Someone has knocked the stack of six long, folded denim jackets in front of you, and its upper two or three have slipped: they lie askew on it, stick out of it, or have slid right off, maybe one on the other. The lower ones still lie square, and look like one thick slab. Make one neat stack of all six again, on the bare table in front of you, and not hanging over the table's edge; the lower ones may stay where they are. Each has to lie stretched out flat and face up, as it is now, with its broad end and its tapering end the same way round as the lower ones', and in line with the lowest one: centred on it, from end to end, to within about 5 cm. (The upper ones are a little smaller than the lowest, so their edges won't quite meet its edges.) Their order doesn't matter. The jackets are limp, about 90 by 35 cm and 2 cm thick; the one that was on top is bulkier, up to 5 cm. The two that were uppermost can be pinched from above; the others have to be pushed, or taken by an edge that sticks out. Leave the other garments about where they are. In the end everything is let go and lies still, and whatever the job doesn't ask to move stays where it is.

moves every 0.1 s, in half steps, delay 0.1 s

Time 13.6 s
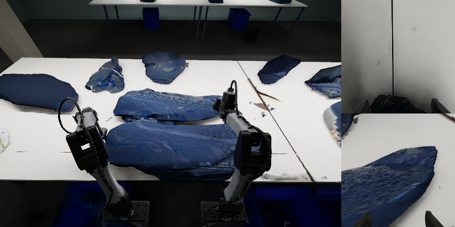C549 R581664414519550584594514470062 L404695356495600499495500600069

hold
hold
hold
hold
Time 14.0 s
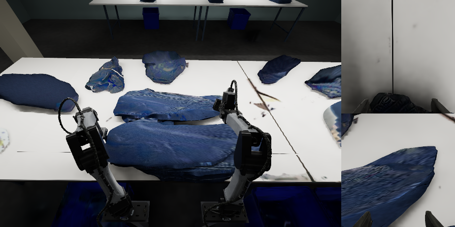C549 R581664414519550584594514470062 L404695356496600500495500600069

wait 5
R504506500494498499500
R510516499490496499500
R520534498478490498500
R530548501468484497500
R538562502460478498500
R538572498453472496500
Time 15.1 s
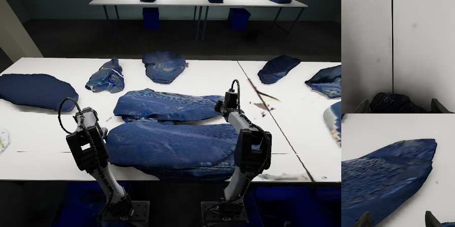C549 R585669414516558579595511472062 L404695356496600500495500600069

R531578493449470497500
R527582487447468497500
R527582483446466499500
R526584481446466499500
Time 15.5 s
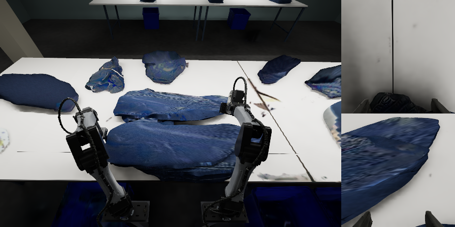C549 R593679415510574566598505481062 L404695356496600500495500600069

R528584477444468499500
R527586471444468499500
R521586466448470501500
R514584458454474502500
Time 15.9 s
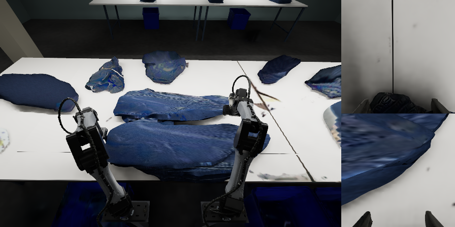C549 R600690417504587548600500493062 L404695356496600500495500600069

R506580453464480503500
R500574456476486504500
R502560460486490503500 L506500501
R509554463492494503500 L514498501
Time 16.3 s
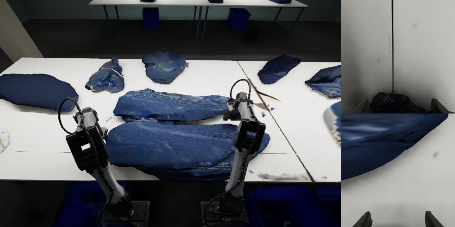C549 R602702411500594533600500501062 L404695355496600500495500600069

R527524471 L528496501
R539508468 L542494502
R554506457494496499500 L555494503
R563508448490498497500 L563494506501498494500
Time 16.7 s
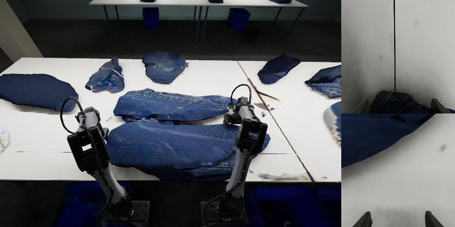C549 R605706410497593537600503502062 L407694355493600499497501600069

R561508446488496497500 L563494508503496494500
R557510446488496497500 L563496506503494494500
R552510451486496497500 L561498504503494494500
R546510456486496497500 L555498507503494494500
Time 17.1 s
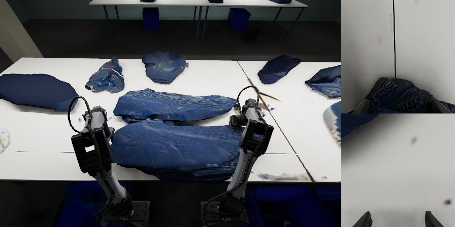C549 R614706407497592539600502502062 L415693355493600499498501600069

R536510460484496498500 L547500510503494494500
R529512465486496499500 L539502510503494494500
R519516470486496501500 L535502509503494494500
R516520474486496501500 L533502507503494494500
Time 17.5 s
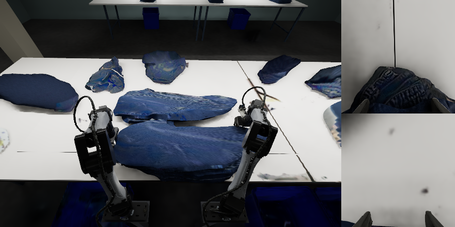C549 R621704404499593538600500501062 L420692355492600499498501600069

R516520476486496501500 L533502507503494494500
R512522479488496503500 L529502509503494492500
R510522477488498503500 L529502509503496492500
R512522477488498503500 L529502509503496492500
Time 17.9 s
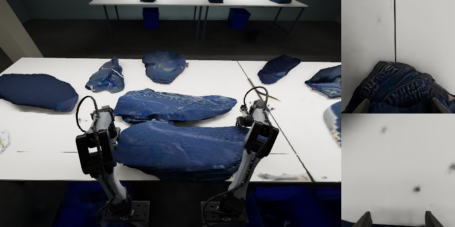C549 R623704404500593537600500502062 L423692355492600499497501600069

R510522479488498503500 L527502510503496492500
R506524479488498503500 L525502508503496492500
R502524480488498503500 L521502508503496492500
R500524480488498503500 L519502508503496492500
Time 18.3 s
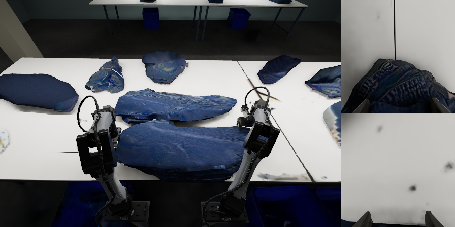C549 R625704404500593537600500502062 L424692355492600499497501600069

R498524480488498503500 L519502508503496492500
R498524480488498503500 L519502508503496492500
R500522482488498503500 L519502508503498492500
R498522482488500503500 L519502508503498492500
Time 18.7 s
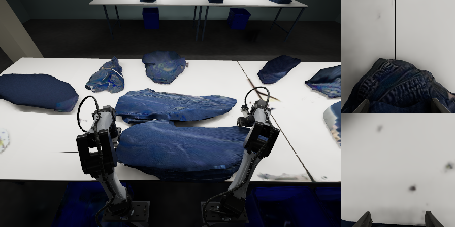C549 R625704404499593537600500503062 L424692355492600498496501600069

R496520482490500503500 L517502506503498494500
R494518482490500503500 L515502507503500494500
R495518484492500503500 L515502507501500494500
R493518485492500503500 L513502507501500494500
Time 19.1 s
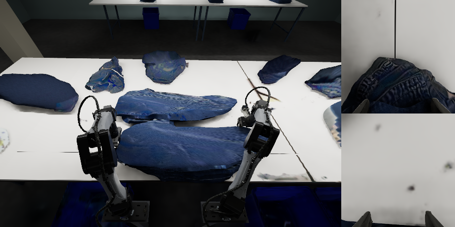C549 R625704404499593537600500503062 L425692355492600499495501600069

R493518485492500503500 L511502507501500494500
R491516485492500503500 L511502505501500494500
R491516487492498503500 L511502507501500494500
R491516487492498503500 L511502507501500494500
R491516487492500503500 L511502505501500494500
R493514487492500503500 L511502505501500494500
R493514487492500503500 L511502505501500494500
R493514487492500503500 L511502505501500494500
R493514487492500503500 L511502505501500494500
R493514487492500503500 L511502505501500494500
R493514487492500503500 L511502505501500494500
R493514487492500503500 L511502505501500494500
R493514487492500503500 L511502505501500494500
R491502491494500503500 L507490507504504496500
R489490495 L501478508506508497500
R486462505500502504500 L491448513510516503500
R483436514504504504500 L481420516515524507500
R476414524512506503500 L470402527519534514500
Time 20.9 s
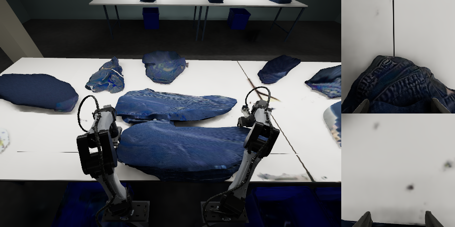C549 R626704403499594535600500502062 L426690356494600501498499600069

R469394539520508504500 L451400533521542528500
R465390552530508501500 L438428542520546538500
R461386560536508501500 L434452550518548544500
R464382566544508498500 L436472562521548548495
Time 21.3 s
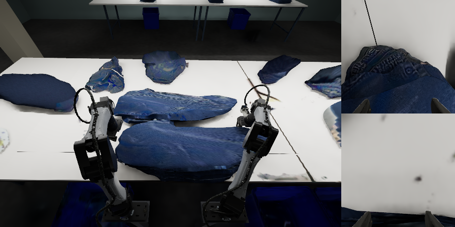C549 R622703401497595530600503500062 L428678361497599514515487598069

R466376569550508497500 L431476575527546552495
R476376570550506495500 L428478563523532548500
R477374576554506495500 L424480563523532550500
R487378576552506495500 L426482545516520547500
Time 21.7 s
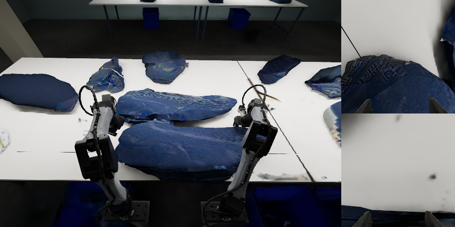C549 R617702401497595531600505497062 L428677369494597525537479591064

R483372580556506495500 L427484555521526548500
R487372580552504495500 L428484545516516545500
R493372579552502493500 L429482535514510541500
R497372577550502493500 L430482525510502537500
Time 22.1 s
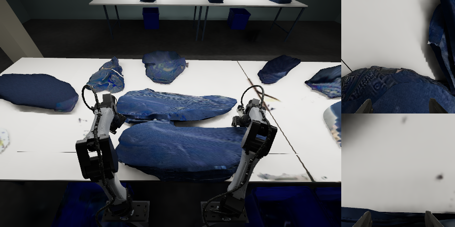C549 R614702401497594533600505495062 L427677374492594533549475584064

R503374574550502493500 L431484516507498535500
R505372574550502493500 L433486512505496534500
R505370574549502491500 L433486510505496534500
R495372575551502491500 L437484532511508537500
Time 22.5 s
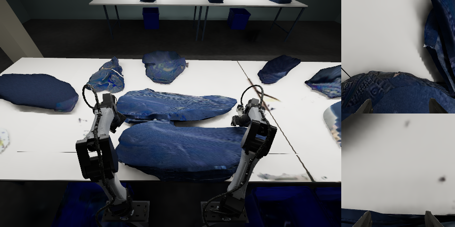C549 R614700403496593536600506494062 L426676376490593535552475582064

R486386568549504491500 L444486549516520539500
R479416558544504494500 L452488563520528540500
R478448546534506497500 L456494568522532540500
R482460544532508497500 L459498572522536538500
